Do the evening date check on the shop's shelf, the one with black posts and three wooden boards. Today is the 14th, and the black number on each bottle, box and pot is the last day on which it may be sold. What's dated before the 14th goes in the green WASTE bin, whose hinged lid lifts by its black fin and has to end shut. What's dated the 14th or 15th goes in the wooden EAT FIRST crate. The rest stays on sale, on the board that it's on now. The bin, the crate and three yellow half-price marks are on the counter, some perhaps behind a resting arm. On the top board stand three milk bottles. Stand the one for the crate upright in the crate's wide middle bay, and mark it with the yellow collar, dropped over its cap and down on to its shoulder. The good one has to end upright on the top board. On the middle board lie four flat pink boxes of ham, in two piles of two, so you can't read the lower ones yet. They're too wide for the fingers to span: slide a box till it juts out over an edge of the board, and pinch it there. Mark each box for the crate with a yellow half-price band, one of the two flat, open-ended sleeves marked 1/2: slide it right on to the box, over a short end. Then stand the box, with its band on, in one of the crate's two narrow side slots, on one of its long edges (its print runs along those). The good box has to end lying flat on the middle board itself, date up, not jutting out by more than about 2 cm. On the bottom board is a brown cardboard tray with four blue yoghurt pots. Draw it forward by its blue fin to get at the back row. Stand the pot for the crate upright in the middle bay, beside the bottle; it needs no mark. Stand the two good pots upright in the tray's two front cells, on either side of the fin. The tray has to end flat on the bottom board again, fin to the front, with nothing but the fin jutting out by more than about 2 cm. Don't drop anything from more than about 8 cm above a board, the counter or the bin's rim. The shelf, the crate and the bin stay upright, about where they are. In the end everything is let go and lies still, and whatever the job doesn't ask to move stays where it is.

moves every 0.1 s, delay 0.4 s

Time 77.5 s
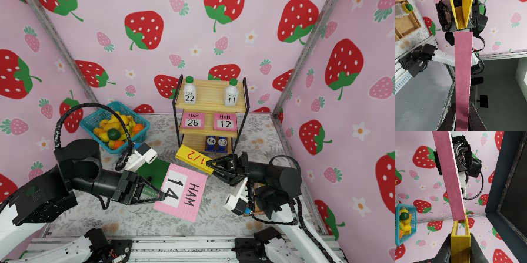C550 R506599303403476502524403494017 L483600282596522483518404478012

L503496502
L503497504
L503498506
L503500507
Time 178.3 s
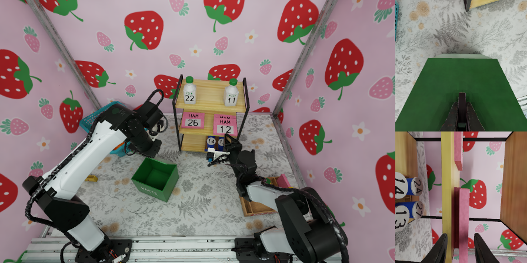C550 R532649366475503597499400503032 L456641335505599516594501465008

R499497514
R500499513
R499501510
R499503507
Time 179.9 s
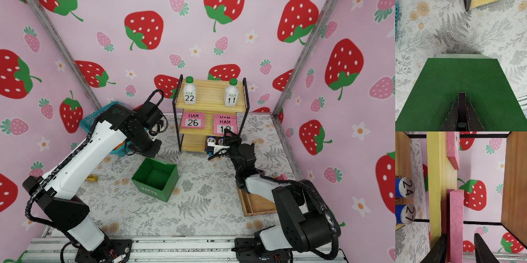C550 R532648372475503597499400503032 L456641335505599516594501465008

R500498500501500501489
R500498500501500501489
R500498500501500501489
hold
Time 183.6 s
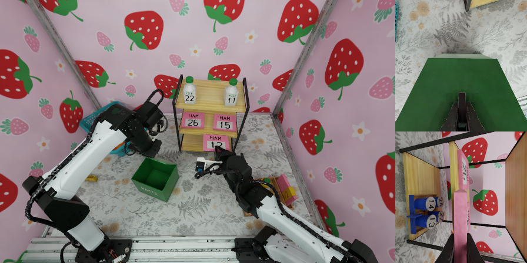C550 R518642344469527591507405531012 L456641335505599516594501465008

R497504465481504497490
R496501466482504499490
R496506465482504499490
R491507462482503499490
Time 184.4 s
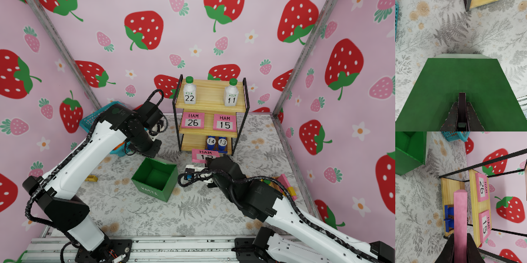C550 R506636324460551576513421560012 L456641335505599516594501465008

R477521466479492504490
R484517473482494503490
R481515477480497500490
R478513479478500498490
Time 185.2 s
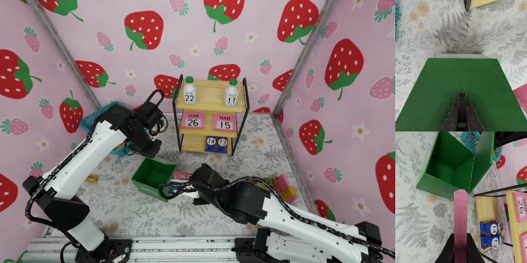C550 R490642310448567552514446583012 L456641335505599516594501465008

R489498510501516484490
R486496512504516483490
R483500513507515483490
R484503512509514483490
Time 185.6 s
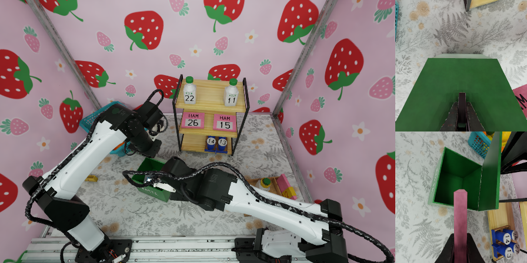C550 R475639311455575548520456587012 L456641335505599516594501465008

R484504510510513484490
R486507509511512485490
R499507506509509487490
R513506502506506488490
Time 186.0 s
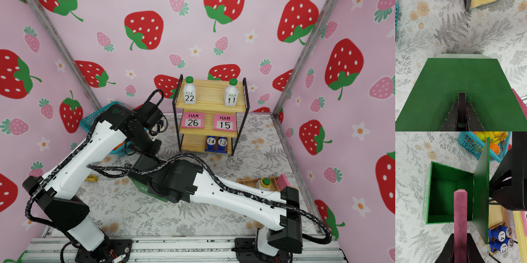C550 R462636316467576557528451582012 L456641335505599516594501465008

R520502500504504489490
R519499499504502490490
R517499499503501491490
R516499498503501491490
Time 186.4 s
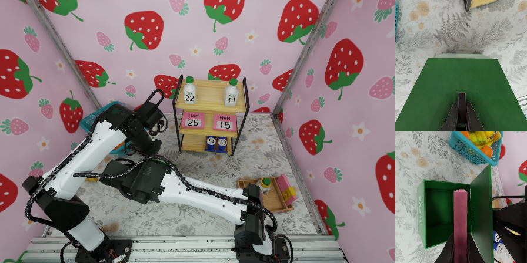C550 R453638318475573563532444577012 L456641335505599516594501465008

R514499497502501492490
R511499497501500494490
R507500498500500496490
R505501499
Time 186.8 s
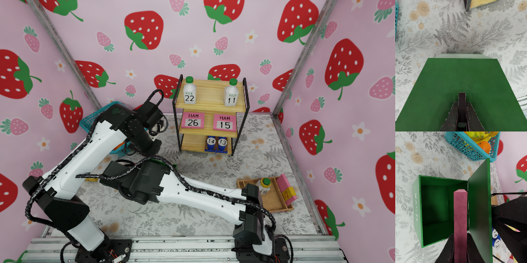C550 R456639319479573565531442575012 L456641335505599516594501465008

R503501500
hold
hold
hold
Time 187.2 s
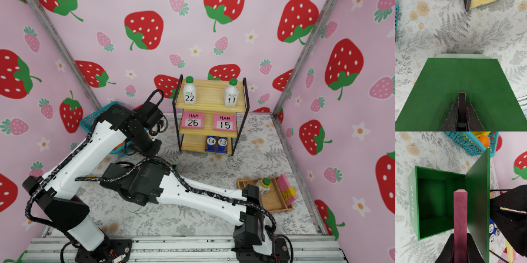C550 R458639318483573566528439574012 L456641335505599516594501465008

R489500503505500507490
R480501506510500514490
R478509506512499515490
R478510504512497516490
R481510505508495513490
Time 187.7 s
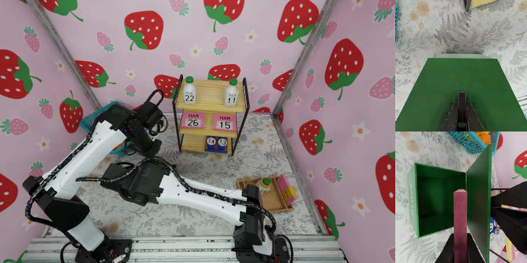C550 R458639318483573567528439574012 L456641335505599516594501465008

R485511506505494509490
R490512509502497503490
R496515510500500499490
R497512508
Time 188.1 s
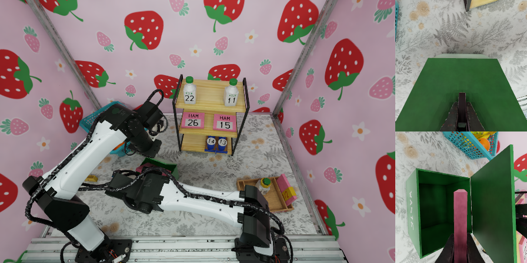C550 R455649319478566571531435570012 L456641335505599516594501465008

R496519509499503497490
R495523509499504495490
R494525508499504495490
R498518507500504496490
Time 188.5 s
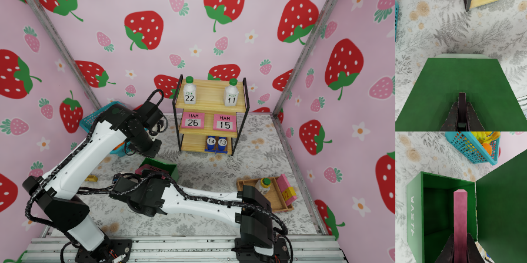C550 R454651320476565572530434569012 L456641335505599516594501465008

R500514507500504497490
R500510507500504498490
R498512507500504498490
R499515507500504497490
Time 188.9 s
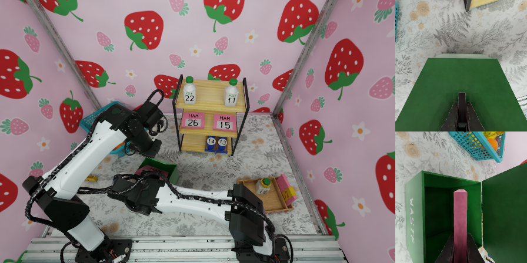C550 R452657321481567572528433569012 L456641335505599516594501465008

R500517507500505496490
R500516507500505496490
R501512506500504497490
R502509505500503498490
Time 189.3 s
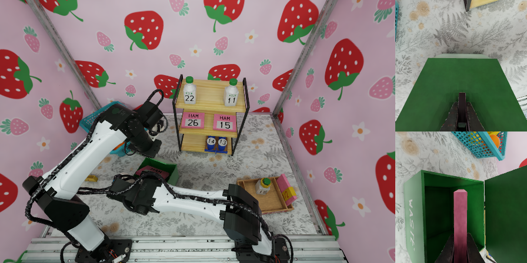C550 R452658322482567572528433569012 L456641335505599516594501465008

R503506505
R502506505
R502506505
R502506505
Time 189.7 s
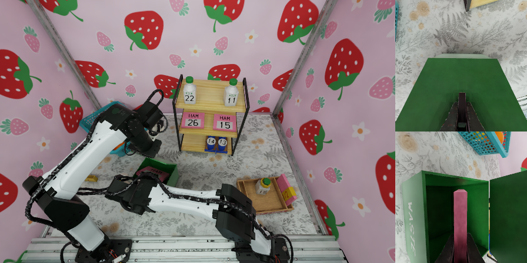C550 R451661322486567573528432568012 L456641335505599516594501465008

R502506504
R501505503
R500502501
hold
hold
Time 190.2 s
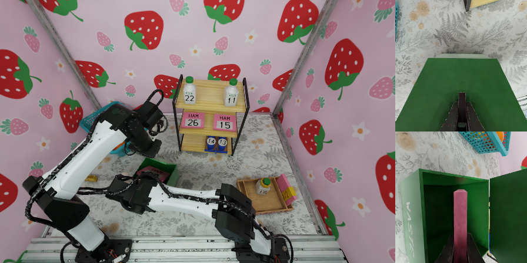C550 R451662323487567573528432568012 L456641335505599516594501465008

hold
hold
hold
R500500500500500500517
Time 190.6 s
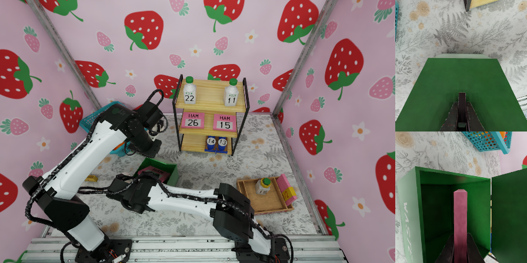C550 R451663323488567573529432568012 L456641335505599516594501465008

R500500500500500500517
R500500500500500500514
hold
hold
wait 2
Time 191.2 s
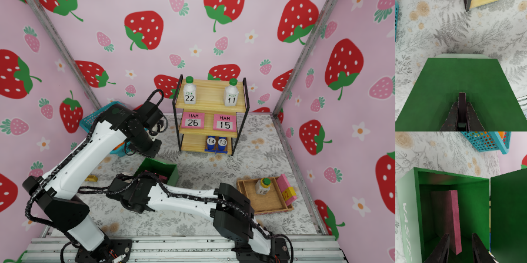C550 R452662324488567573529432567027 L456641335505599516594501465008

hold
hold
hold
R506492490499500498500
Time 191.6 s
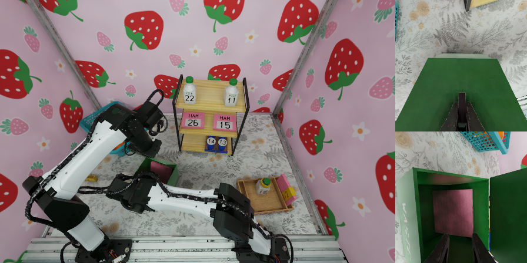C550 R452662324488567573529432567027 L456641335505599516594501465008

R511483481498500497500
R516472474494497499500
R519463469491494503500
R530466470487488507500
R539474474484485510500
R532487480486486508500
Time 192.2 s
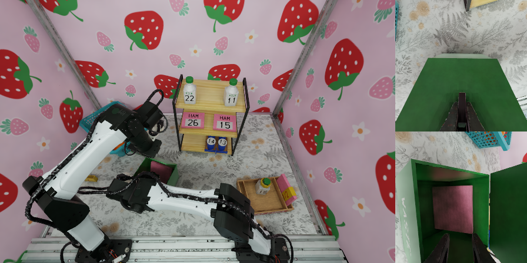C550 R454662322492569572527432568027 L456641335505599516594501465008

R525496489488486510507
R523503493489485511507
R532507492488484512500
R519496493491486512500
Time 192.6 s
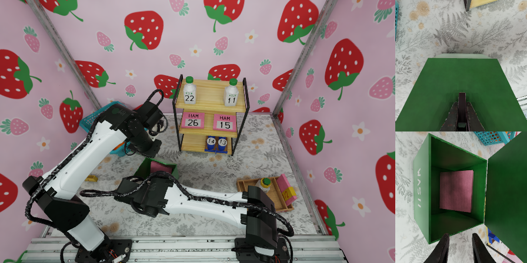C550 R466652314482576562524442578027 L456641335505599516594501465008

R514488496495489515500
R516489499497491515500
R528495501497493514500
R523493502498494513500
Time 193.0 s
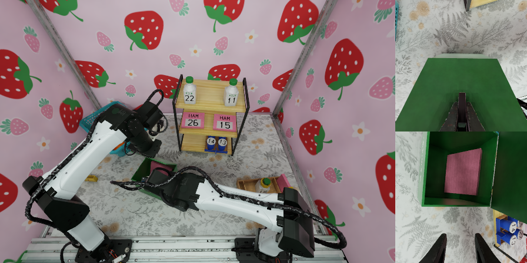C550 R480656315473581552521453585033 L456641335505599516594501465008

R521476512501501515507
R523464523503507516507
R527452533505514517506
R526442537506517518500
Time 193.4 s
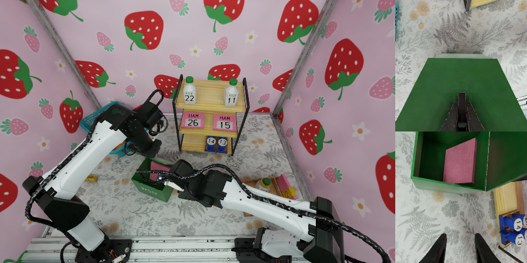C550 R490654317464580549526458587033 L456641335505599516594501465008

R520434535507516518500
R519432534506517518500
R520435532505517517505
R521440531504517517505
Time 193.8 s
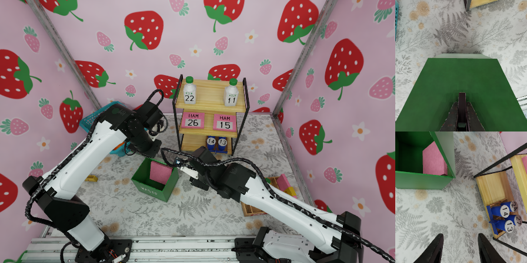C550 R500644327464573558544459580042 L456641335505599516594501465008

R523445532503516517505
R524446531503516518500
R524444530504514520500
R523442529505512522500
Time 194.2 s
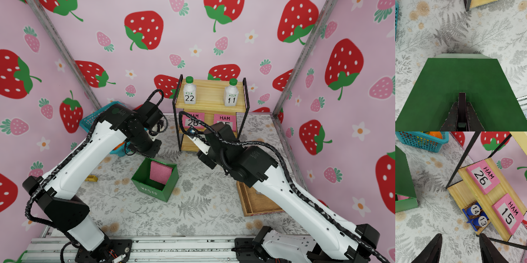C550 R508621340466561571567462564047 L456641335505599516594501465008

R525443529506510524500
R525443530507508524500
R526446531508506524500
R525448532510503523500
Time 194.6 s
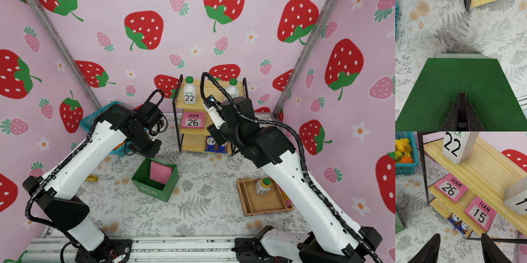C550 R519604352473552581584472546049 L456641335505599516594501465008

R514463525508500518500
R502474518507497513500
R492481513507494509500
R491481510508494507500
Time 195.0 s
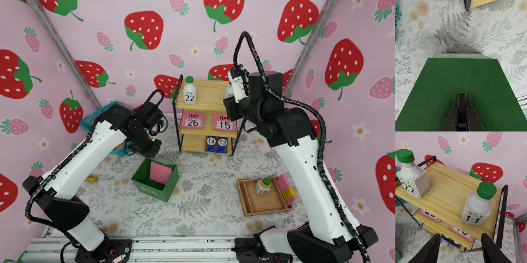C550 R532588364477541588595489530049 L456641335505599516594501465008

R492479510508495506500
R495477510509496505500
R495477510509496505500
R496480509509496505500
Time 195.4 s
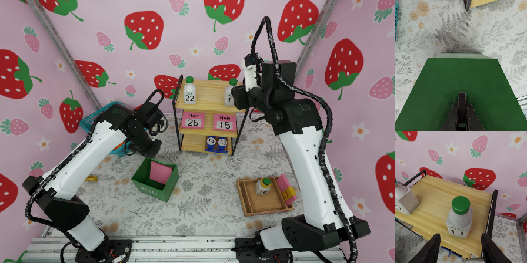C550 R535587369475539589596497528049 L456641335505599516594501465008

R494480506508496504500
R493480504508496504500
R492481503508496503500
R492482502508496503500
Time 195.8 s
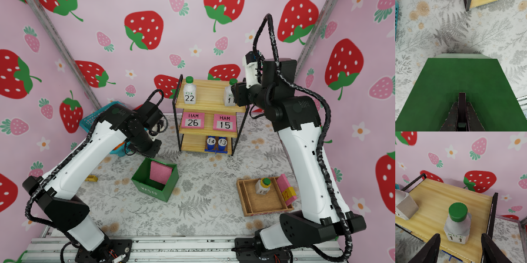C550 R536586372475538589596498528049 L456641335505599516594501465008

R492482502508496503500
R493483502507496503500
R493485501506496502500
R495488500505497501500
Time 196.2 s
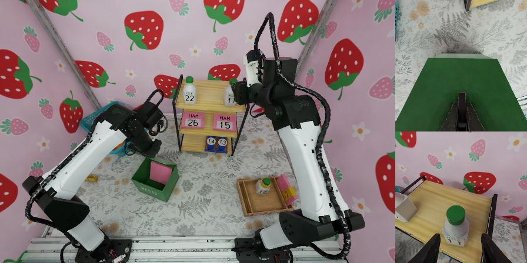C550 R536585373475537589596499527049 L456641335505599516594501465008

R497491500504498501500
R499495499
R500498499
hold
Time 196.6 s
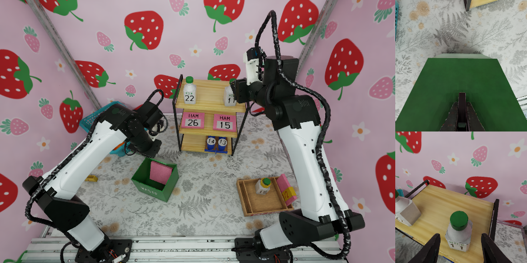C550 R535582373471532590595500530049 L456641335505599516594501465008

R501502498
R501502498
R501502498
R501502498
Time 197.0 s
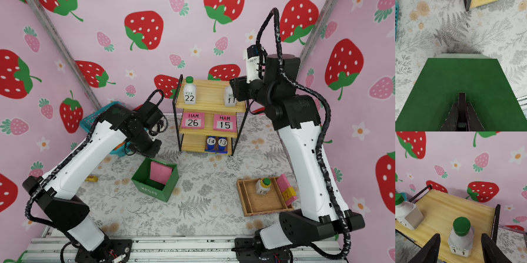C550 R534580374470529591595500531049 L456641335505599516594501465008

R501501498
R501501498
R501500498
R501500498
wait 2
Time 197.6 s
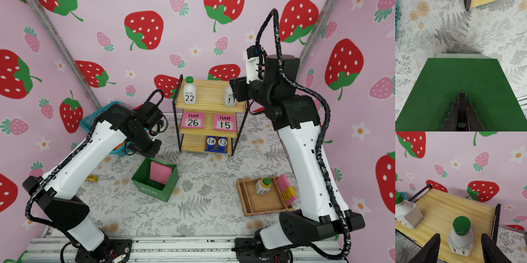C550 R534581374470530591595500531049 L456641335505599516594501465008

hold
hold
R499507508
R498511514
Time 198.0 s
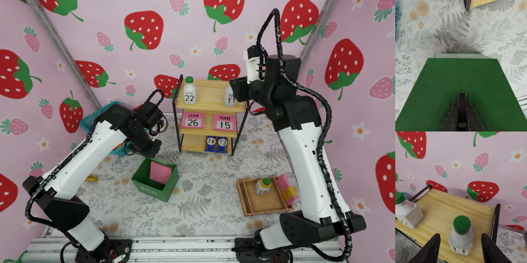C550 R534580373470530591595500531049 L456641335505599516594501465008

R498512514
R497511517
R496511519500501500500
R496511521
R496512520
R497512519
R496512517
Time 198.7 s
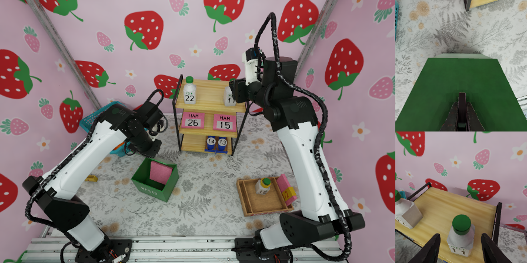C550 R534583375470530591595500531049 L456641335505599516594501465008

R496511517
R497512518
R496511517
R497510515
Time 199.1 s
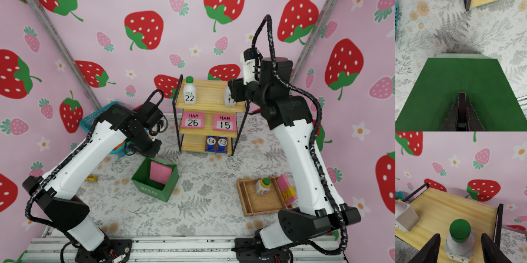C550 R533585378471530591595500531049 L456641335505599516594501465008

R497508512
R497507511
R497507511
R497508510
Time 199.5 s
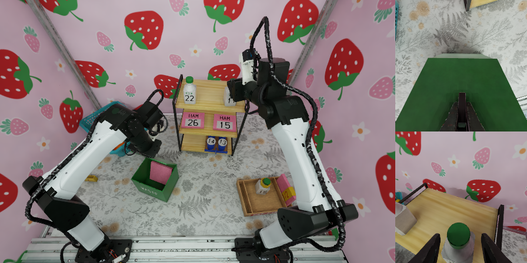C550 R533586380471530591595500531049 L456641335505599516594501465008

R498507509
R498504505
R499500502
R499498500
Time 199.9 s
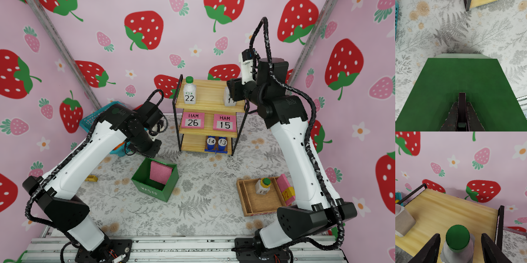C550 R533586381471530591595500530049 L456641335505599516594501465008

R499498499
R499499499
hold
R500499499499500500460
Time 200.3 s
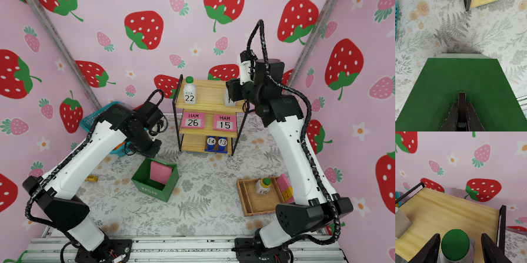C550 R533588383472531591595500530049 L456641335505599516594501465008

R500499499499500500460
R501499499499500500470
R501499499499500500473
R501499499499500500473
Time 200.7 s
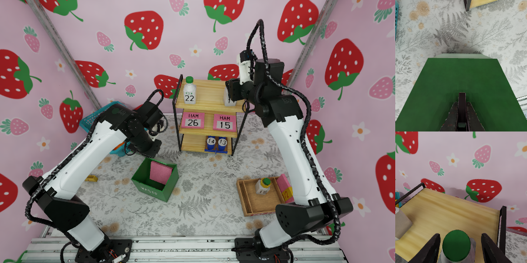C550 R532588383471531591595500530030 L456641335505599516594501465008

R501499499500500500473
hold
hold
hold
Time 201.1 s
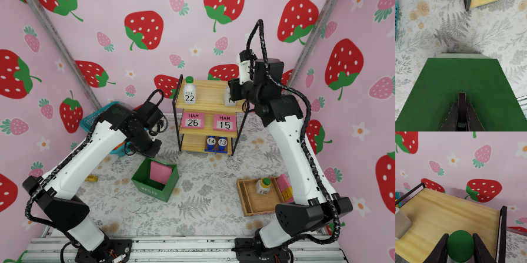C550 R532588383471531591595500530028 L456641335505599516594501465008

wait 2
R501496496497500499490
R501493494494500499490
R502480488495500499490
R503469484
R500463473501498504490
R497460466503496508490
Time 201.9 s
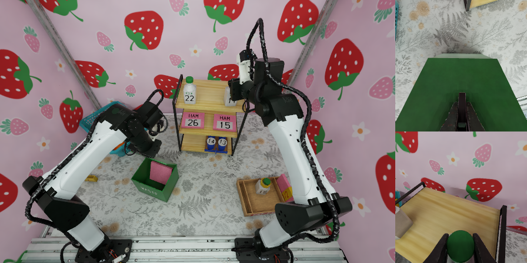C550 R532588382471533590595500530028 L456641335505599516594501465008

R485472464503494512490
R474474461504492517490
R469473462506491518490
R466472464508492518490
